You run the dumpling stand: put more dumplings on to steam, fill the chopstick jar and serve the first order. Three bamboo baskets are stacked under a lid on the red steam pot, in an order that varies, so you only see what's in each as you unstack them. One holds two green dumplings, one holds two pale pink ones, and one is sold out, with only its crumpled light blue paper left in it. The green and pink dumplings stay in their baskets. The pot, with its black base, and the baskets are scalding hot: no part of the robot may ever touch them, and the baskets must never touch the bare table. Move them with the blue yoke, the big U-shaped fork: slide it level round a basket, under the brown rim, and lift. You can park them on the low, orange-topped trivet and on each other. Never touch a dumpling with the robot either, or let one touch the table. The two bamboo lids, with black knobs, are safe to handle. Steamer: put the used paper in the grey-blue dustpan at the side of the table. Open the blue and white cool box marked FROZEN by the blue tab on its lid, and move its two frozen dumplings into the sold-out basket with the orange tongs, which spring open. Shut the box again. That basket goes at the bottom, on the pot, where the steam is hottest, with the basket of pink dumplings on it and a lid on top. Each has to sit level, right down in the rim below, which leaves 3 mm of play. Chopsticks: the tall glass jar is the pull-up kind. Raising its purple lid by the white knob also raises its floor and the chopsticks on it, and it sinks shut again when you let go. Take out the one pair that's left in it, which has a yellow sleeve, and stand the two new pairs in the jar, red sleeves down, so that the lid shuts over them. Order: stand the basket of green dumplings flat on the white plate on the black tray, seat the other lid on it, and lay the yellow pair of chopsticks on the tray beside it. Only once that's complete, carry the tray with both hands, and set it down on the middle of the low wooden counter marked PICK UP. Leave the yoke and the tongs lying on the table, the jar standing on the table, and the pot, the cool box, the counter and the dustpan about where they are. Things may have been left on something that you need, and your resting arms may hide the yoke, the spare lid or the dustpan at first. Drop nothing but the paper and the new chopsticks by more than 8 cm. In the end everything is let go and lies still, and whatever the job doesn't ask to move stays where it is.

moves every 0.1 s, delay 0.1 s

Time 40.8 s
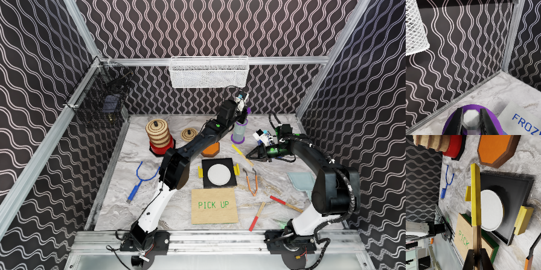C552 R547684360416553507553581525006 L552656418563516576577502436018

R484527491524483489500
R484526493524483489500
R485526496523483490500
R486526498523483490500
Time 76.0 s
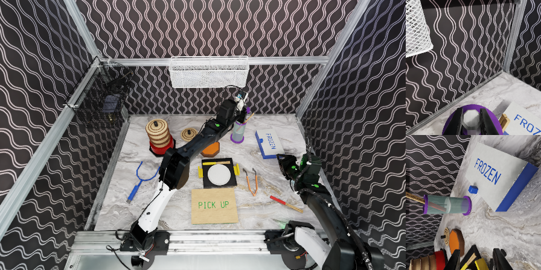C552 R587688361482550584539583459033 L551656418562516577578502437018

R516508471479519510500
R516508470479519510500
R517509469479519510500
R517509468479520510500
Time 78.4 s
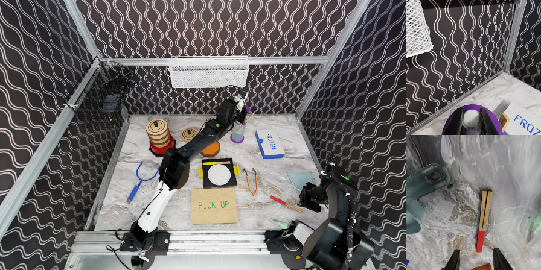C552 R605706317487598513456506410033 L551656418562516577578502437018

R501510490494503501500
R501507492495502501500
R501505493495502501500
R501503494496502501500
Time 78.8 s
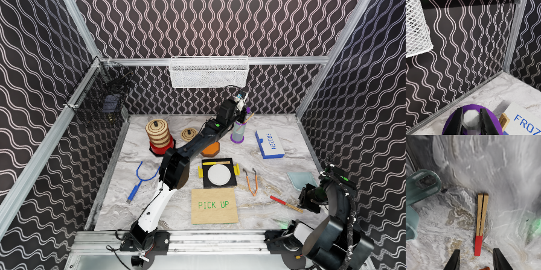C552 R605708316486598512455504411033 L551656418562516577578502437018

R501503493496502501500
R500503493496502501500
R500503493496501501500
R499502494496501501500
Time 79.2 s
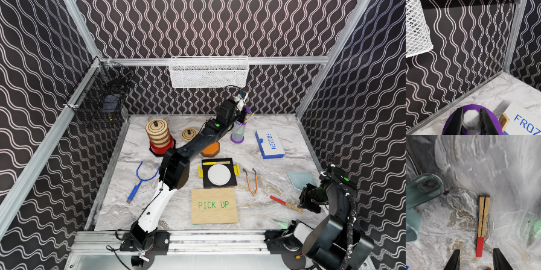C552 R605708316487598512454504411033 L551656418562516577578502437018

R499502494496501501500
R498501496
R498500497
R499500498
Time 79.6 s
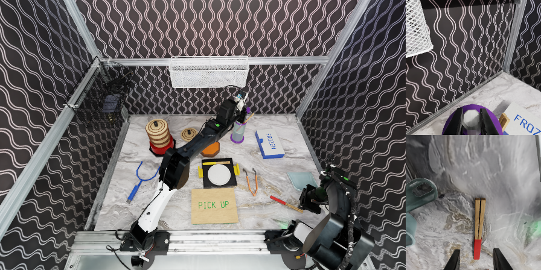C552 R605709315486599509454502411033 L551656418562516577578502437018

hold
hold
hold
hold
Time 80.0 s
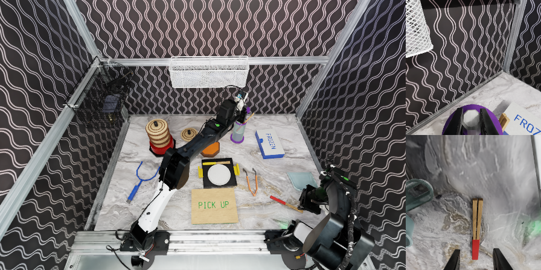C552 R605709315486599508453501412033 L551656418562516577578502437018

R498509500
R496517500
R497517501
R500516504
R503514507504500497500
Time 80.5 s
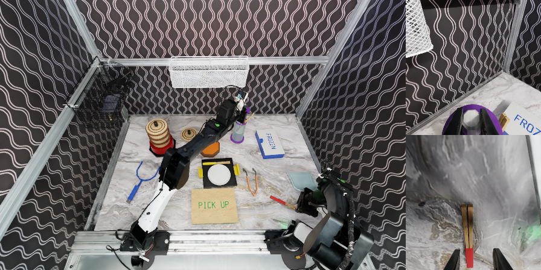C552 R603713313484599506452497412033 L551656418562516577578502437018

R503515506503500498500
R503514506503499498500
R503510508503499498500
R503509507503499498500
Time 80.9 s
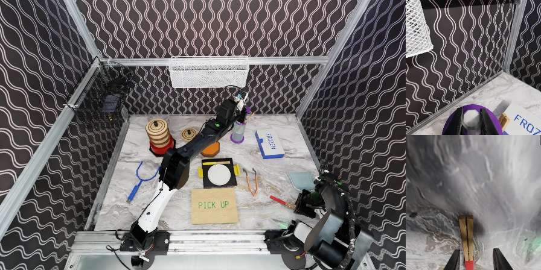C552 R603718313484599506452498412033 L551656418562516577578502437018

R503508507503499498500
R503509506503499498500
R502509505503499498500
R502506505
